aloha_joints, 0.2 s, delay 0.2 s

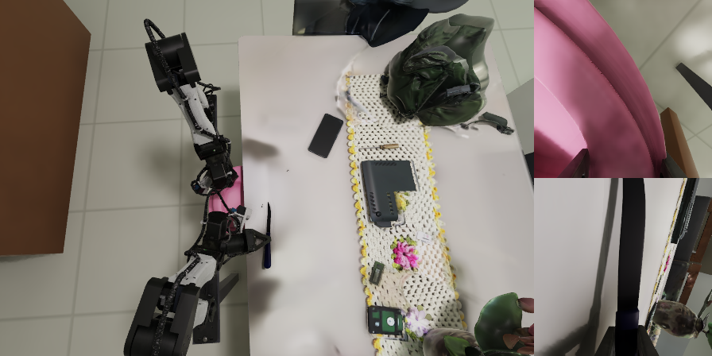R joints 75 90 15 17 58 -42, 195 -127 29, 89 6 -46, 45 13 89, 17. L joints -74 91 24 -11 -1 68, 62 98 -51, 6 -18 -98, -61 77 -18, 51. Camera 197 -149 897, 2 25 -97, 100 -6 0
[-1.294, 1.594, 0.411, -0.196, -0.009, 1.190, 0.54, 1.312, 1.567, 0.257, 0.299, 1.004, -0.739, 0.18]

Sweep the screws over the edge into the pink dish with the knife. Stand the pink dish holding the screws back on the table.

[-1.294, 1.594, 0.412, -0.196, -0.004, 1.190, 0.14, 1.497, 1.581, 0.325, -0.141, 1.039, -0.353, 0.00]
